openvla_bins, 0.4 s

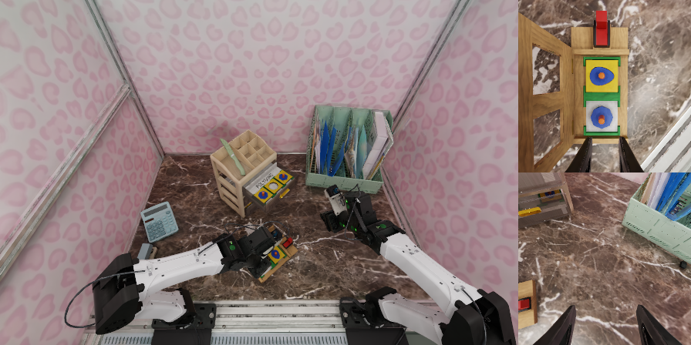R 259 146 830, -23 -6 97, 91 -36 20, 63. L 10 299 774, 34 40 85, 63 57 -52, 27. Camera 887, -1 -64 -77

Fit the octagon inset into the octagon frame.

128 128 128 128 128 128 170 127 138 139 129 128 129 70
